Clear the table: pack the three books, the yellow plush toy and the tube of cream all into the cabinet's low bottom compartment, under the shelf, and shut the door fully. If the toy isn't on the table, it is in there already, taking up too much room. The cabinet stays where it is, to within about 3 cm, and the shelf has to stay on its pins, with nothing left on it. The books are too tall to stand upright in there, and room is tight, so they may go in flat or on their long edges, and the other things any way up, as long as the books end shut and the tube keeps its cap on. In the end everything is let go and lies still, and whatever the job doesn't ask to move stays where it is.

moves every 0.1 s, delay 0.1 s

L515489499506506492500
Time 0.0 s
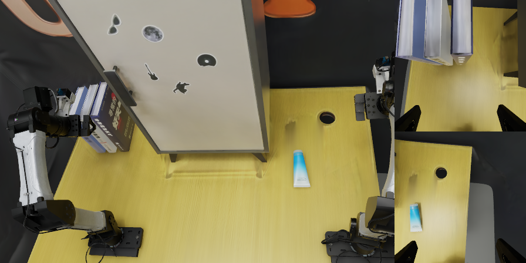C555 R581703383503590544600500493095 L359701400502588548600501493094

L531477499512511484500
L545462495519517477500
L552451490524521473500
L554445486527524472500
L555444485527526472500
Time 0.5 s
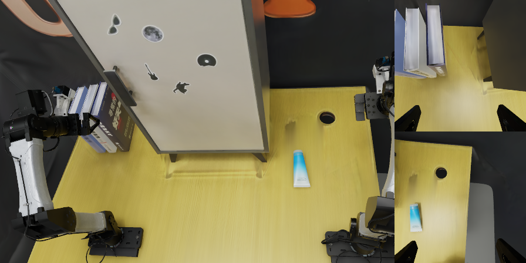C555 R581703383503590544600500493095 L371689398528573563596483476094

L554444484527529473460
L553443483527530474460
L550443480527532476461
L549442478528533478482
L546442475527534481491
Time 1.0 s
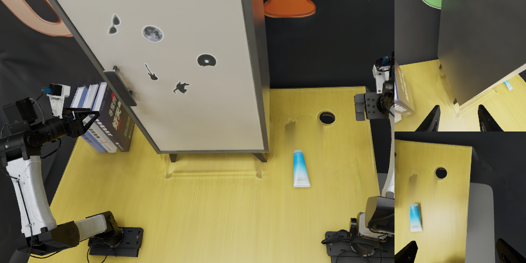C555 R581703383503590544600500493095 L389671393565538565576472441038

L544443473527535483500
L540446471526535486500
L536451471525534488500
L530457472523530491500
L526462473521528493500
